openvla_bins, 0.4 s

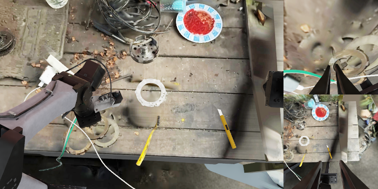R 289 -19 544, 4 -15 99, 100 6 -3, 45. L -167 72 824, 0 36 93, 41 85 -33, 14. Camera 811, 0 -35 -94

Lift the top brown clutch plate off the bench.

128 128 128 128 128 128 99 141 95 111 130 118 99 0
